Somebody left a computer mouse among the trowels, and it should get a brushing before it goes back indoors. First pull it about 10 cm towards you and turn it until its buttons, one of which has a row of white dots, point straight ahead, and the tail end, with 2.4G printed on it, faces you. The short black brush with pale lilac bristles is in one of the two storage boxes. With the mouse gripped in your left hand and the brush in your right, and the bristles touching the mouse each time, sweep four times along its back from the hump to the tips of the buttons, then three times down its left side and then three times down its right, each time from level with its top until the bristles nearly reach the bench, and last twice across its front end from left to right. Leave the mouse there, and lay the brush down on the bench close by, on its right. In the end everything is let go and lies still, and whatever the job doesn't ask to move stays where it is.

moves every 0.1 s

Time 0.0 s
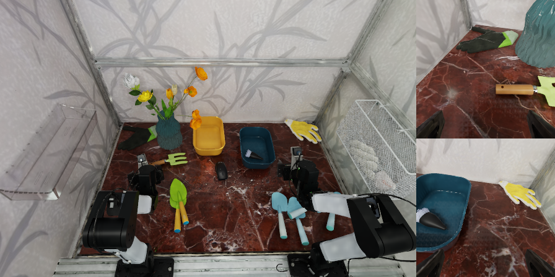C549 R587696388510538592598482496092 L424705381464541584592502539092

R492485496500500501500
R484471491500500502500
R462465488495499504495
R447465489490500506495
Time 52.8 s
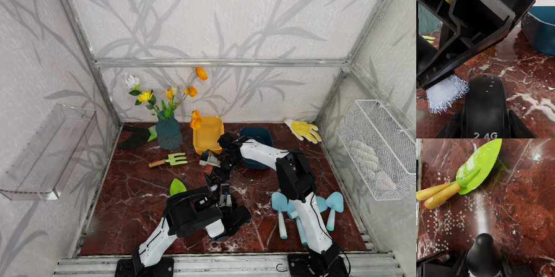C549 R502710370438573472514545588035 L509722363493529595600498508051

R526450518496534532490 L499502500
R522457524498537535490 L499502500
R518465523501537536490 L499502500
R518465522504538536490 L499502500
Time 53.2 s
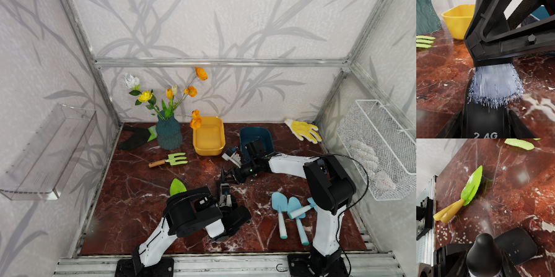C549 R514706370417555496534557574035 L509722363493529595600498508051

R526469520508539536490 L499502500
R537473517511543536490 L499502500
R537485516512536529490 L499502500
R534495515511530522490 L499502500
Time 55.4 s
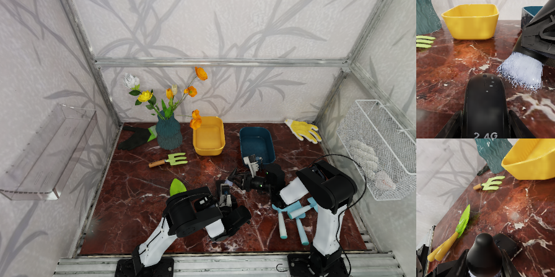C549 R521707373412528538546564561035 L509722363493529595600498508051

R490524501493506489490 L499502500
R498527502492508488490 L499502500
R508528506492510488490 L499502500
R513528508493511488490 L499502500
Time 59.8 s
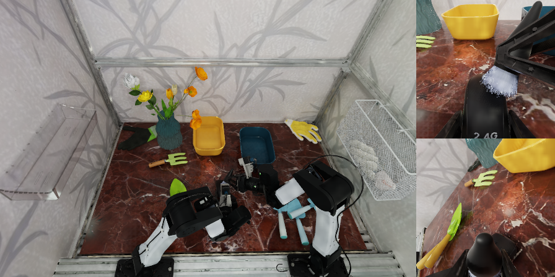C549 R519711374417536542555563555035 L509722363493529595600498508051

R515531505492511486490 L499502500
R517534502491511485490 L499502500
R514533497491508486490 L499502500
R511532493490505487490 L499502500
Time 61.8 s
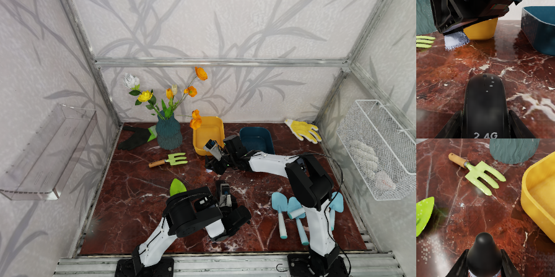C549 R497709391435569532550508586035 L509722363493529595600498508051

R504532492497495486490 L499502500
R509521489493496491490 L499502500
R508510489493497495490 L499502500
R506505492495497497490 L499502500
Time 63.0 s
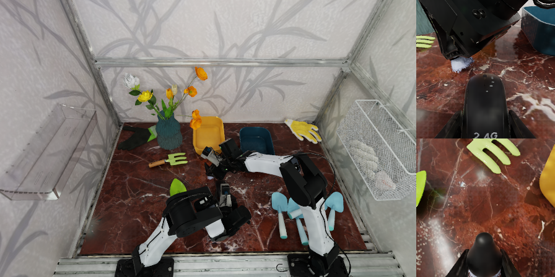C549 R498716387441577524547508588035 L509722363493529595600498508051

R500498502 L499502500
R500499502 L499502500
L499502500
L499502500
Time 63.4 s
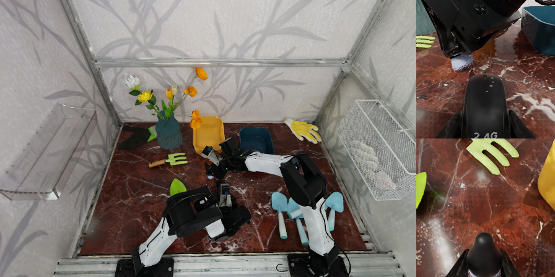C549 R498716387441577524547508588035 L509722363493529595600498508051

L499502500
R502509495501501498490 L499502500
R504518490501501495490 L499502500
R505517479493498496490 L499502500
R506514471485496496490 L499502500
R513508476482498497490 L499502500
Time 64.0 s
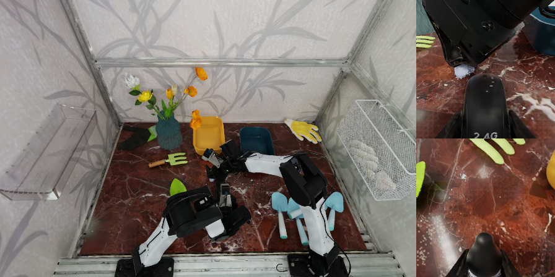C549 R500718384442579519546512588035 L509722363493529595600498508051

R523507481480501496490 L499502500
R529507487481504495490 L499502500
R533507493482506495490 L499502500
R533507493484506494490 L499502500
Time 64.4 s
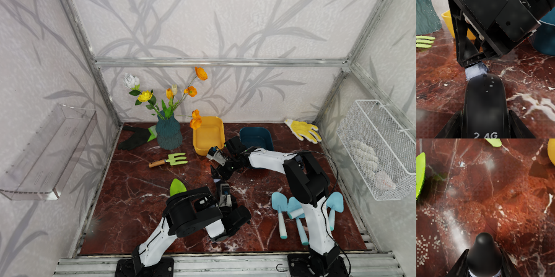C549 R506718384443582510548523585035 L509722363493529595600498508051

R532508490484506493490 L499502500
R531509487484506492490 L499502500
R530509486484506492490 L499502500
R528508493489507492490 L499502500
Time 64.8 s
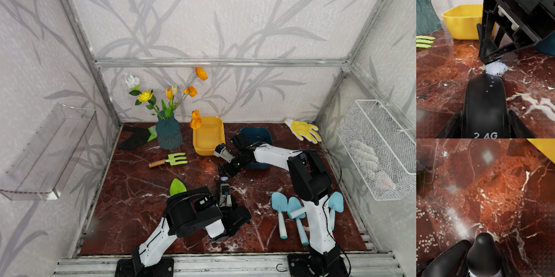C549 R514718386447585507555528579035 L509722363493529595600498508051

R526507501494507492490 L499502501
R513499518506506495490 L499502501
R501491535516506499490 L499502501
R479490528521501502490 L499502500
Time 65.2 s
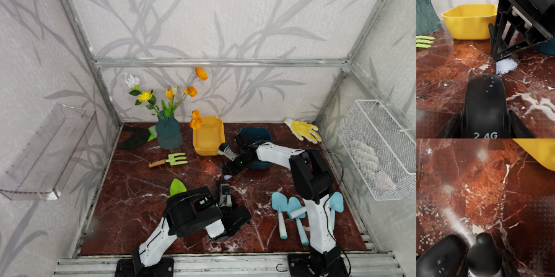C549 R518718390450586512559523578035 L509722363493529595600498508051

R461491517523496505490 L499502500
R453495504522494505490 L499502501
R449500492521492504490 L499502501
R460508482514493501490 L499502501
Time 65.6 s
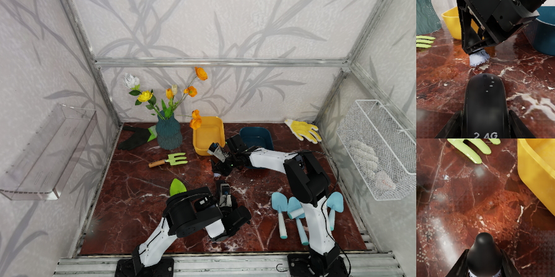C549 R504716390443579524551511585035 L509722363493529595600498508051

R472512479509494499490 L499502500
R489512475497495498490 L499502500
R502511470486495497490 L499502501
R516509477481499497490 L499502501
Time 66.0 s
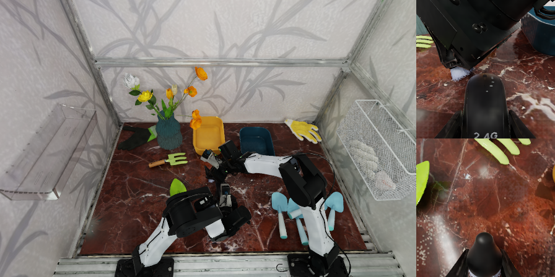C549 R499718383442579519545512588035 L509722363493529595600498508051

R526507484480502497490 L499502501
R532507491481505496490 L499502500
R534507493482506494490 L499502500
R532506492484506493490 L499502501
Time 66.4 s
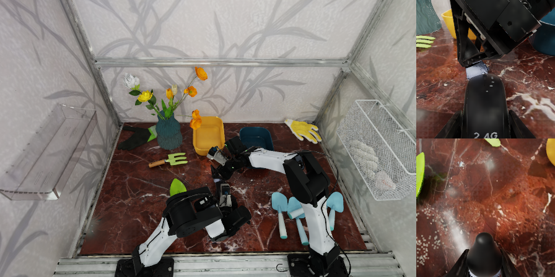C549 R506718384443582510548523584035 L509722363493529595600498508051

R530508489484506493490 L499502501
R530509487484506492490 L499502501
R531510487484506492490 L499502500
R529508494489507492490 L499502500
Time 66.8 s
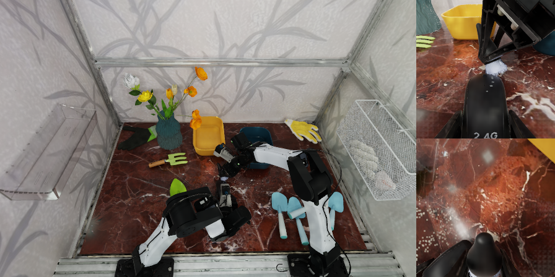C549 R514718386448585507555528579035 L509722363493529595600498508051

R527507501494507492490 L499502501
R512502507501504495490 L499502501
R499496513507502499490 L499502501
R501489512502503501490 L499502500
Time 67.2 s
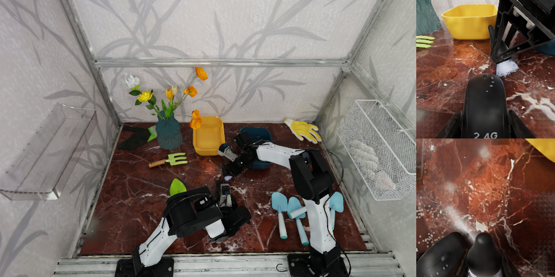C549 R518718388450586507558527577035 L509722363493529595600498508051

R508482510497504502490 L499502501
R510485507495504502490 L499502501
R509493500495503501490 L499502501
R505501492494501499490 L499502500
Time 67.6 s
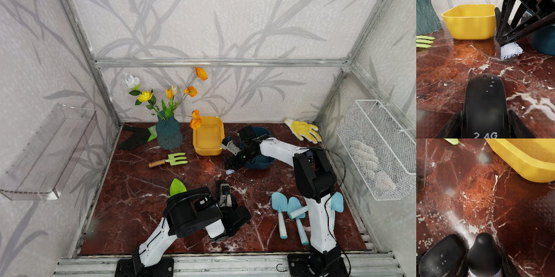C549 R520713393448585510560528575035 L509722363493529595600498508051

R500503490495500499490 L499502500
R500502491496500499490 L499502501
R498501493497500500490 L499502501
R499501494 L499502501
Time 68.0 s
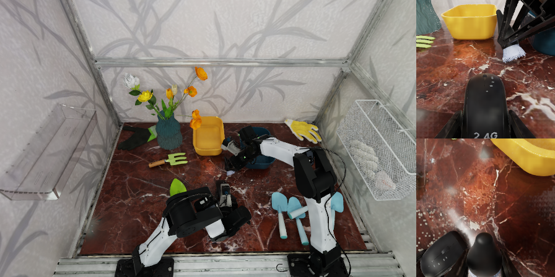C549 R521714391449585508560529574035 L509722363493529595600498508051

R498501495 L499502500
R499500496 L499502501
R499500497 L499502501
R499500498 L499502501
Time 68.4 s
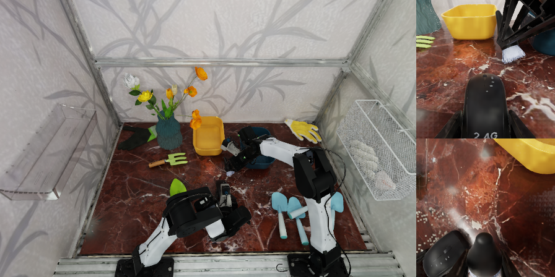C549 R521714391449585507560530574035 L509722363493529595600498508051

L499502500
L499502501
L499502501
L499502501
R508489497500501495490 L499502500
R514477495500502491490 L499502500
R524484484494504478490 L499502501
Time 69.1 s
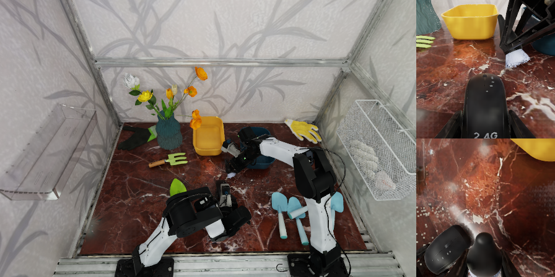C549 R522714388453588503562531572035 L509722363493529595600498508051

R530490478491506468490 L499502501
R533496472487509461490 L499502501
R538505465483511458490 L499502501
R541516462480513458490 L499502501
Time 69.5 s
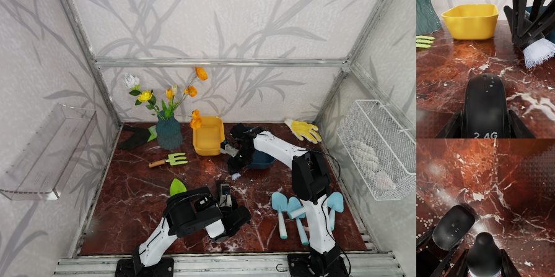C549 R525709382480598496573517566035 L509722363493529596600498508051

R545524460478514459490 L499502501
R543526461480513464490 L499502500
R538523465483511469490 L499502500
R529515475491508479490 L499502500
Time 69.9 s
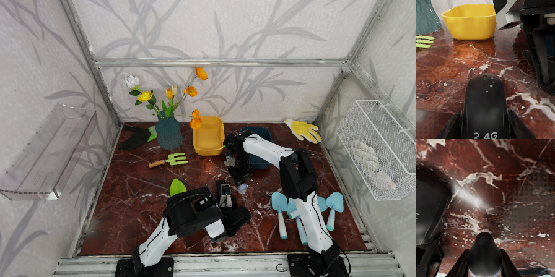C549 R533717371508597478583506555035 L509722363493529595600498508051

R522511484496505486490 L499502501
R518513489498502490490 L499502501
R515515494499501492490 L499502501
R510510499500500494490 L499502501
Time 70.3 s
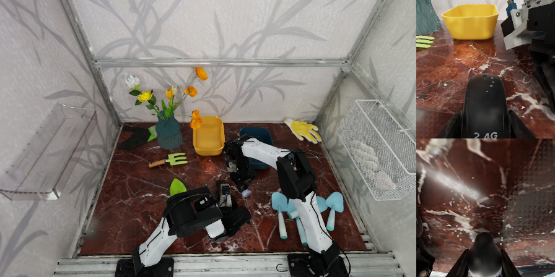C549 R536721367513596474585502552035 L509722363493529595600498508051

R508506501501499495490 L499502501
R508504501501499495490 L499502501
R509504500500499495490 L499502500
R509504499500499494490 L499502500
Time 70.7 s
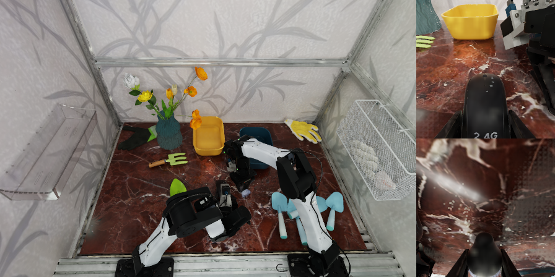C549 R536721368513596475585502552035 L509722363493529596600498508051

R510504499499499494490 L499502501
R509503498499499495490 L499502501
R507503497499499496490 L499502501
R505502497498499497490 L499502500
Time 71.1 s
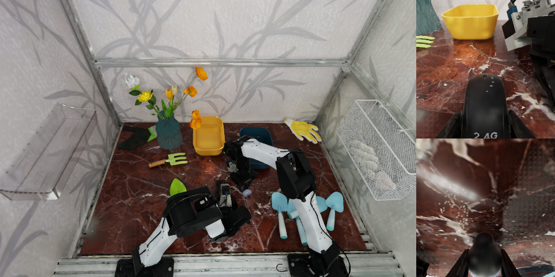C549 R537722368517596476585499553035 L509722363493529596600498508051

R504502497 L499502500
R502501498 L499502501
L499502501
L499502501
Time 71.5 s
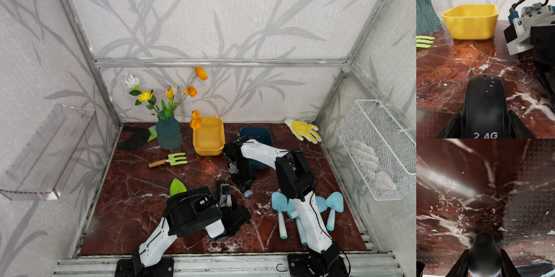C549 R538723367519595474585498553035 L509722363493529596600498508051

R499499501 L499502501
R499499502 L499502501
R499499502 L499502500
R499499501 L499502500
R499499502 L499502500
R498499502 L499502501
R498499502 L499502501
L499502501
L499502501
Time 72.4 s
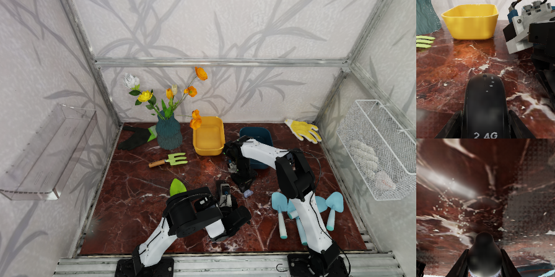C549 R538722368518595474585498553035 L509722363493529596600498508051

L499502501
L499502500
R500500500500500500527 L499502500499500500523
R500500500500501500527 L499502501499500500523
R500500500500500500524 L499502501499500500521
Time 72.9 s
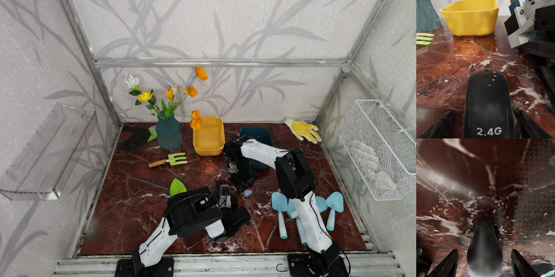C549 R538722368518595474585498553060 L509724363493531595600500507073

L501496503
L502496502
L502496502
R500485501502500501500 L504486496502500497500
R499470502504500503500 L505476490503500495500
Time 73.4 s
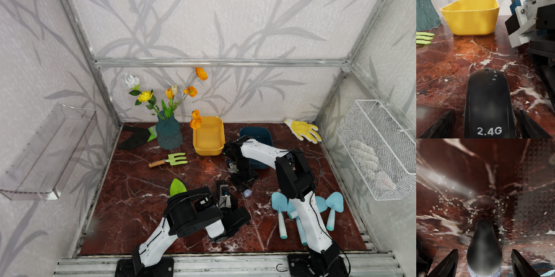C549 R538722368519595474585498553060 L508724362493531595600500507073

R502455500504500503500 L505469478502500495500
R505443498504500503500 L504461468503500495500
R509437495511500507500 L504453467504498493500
R514440492517500510500 L501447471506495490500
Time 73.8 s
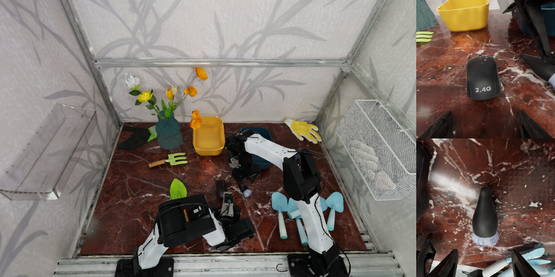C549 R539710366516596478585498553060 L510720350498536593600505501073

R516452491522500513500 L497456480507493492500
R512464499527501516500 L497466488507492494500
R505484507524501513500 L498472498508493493500
R500497513519500510500 L501472503508493491500
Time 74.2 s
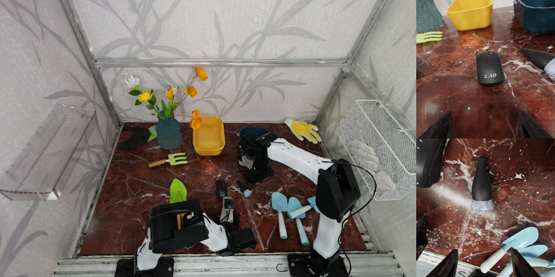C549 R545699360504600495585499553060 L507718344494538592600510503073

R496502516514500507500 L504471506509494490500
R496501515510500505500 L508470507509495489500
R497495513509501504500 L511470507510496488500
R499492511508501503500 L512470508510497487500
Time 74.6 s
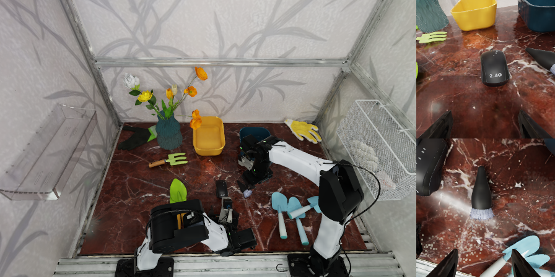C549 R544702362502600499585499553060 L507717344492536593599510505073

R500492509507501503500 L511472507509497488500
R500492507506501503500 L509477505507498490500
R501493506505501502500 L505485504505498494500
R500495504503500501500 L502495502502499497500
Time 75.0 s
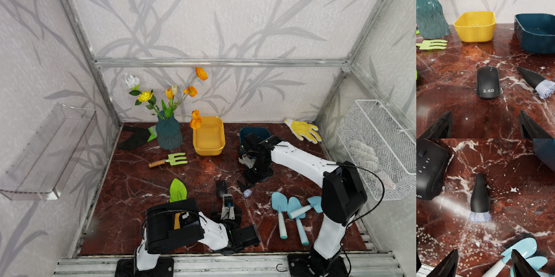C549 R544700364500600504585498553060 L509711346493530595600500507073

R500499502
L499502500
L499502499
L499503499
L499502499
L499502500
L499502499
L499502499
L499502499
L499502500
L499502500
L500502500
L500502499
L500502499
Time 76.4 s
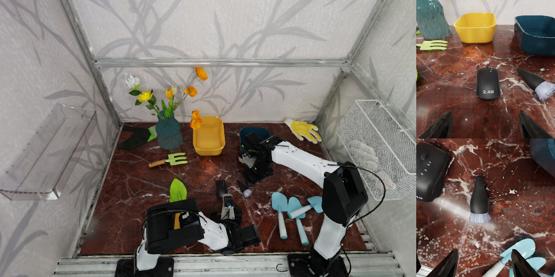C549 R544700364499600505585498553060 L509711346493530595600499508073

hold
hold
hold
hold
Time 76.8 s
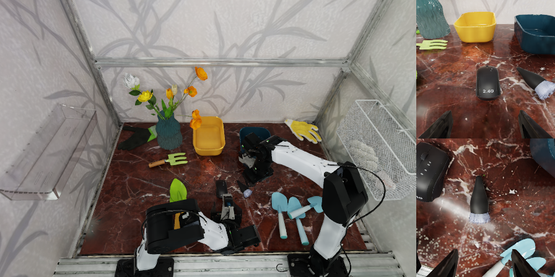C549 R544700364499600505585498553060 L509711346493530595600499507073

hold
hold
hold
hold
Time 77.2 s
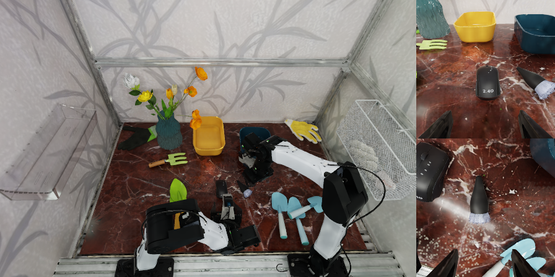C549 R544700364499600505585498553060 L509711346493530595600499507073

hold
hold
hold
hold
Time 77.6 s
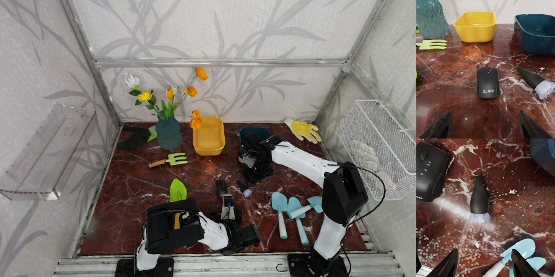C549 R544700364499600505585498553060 L509711346493530595600499507073

done
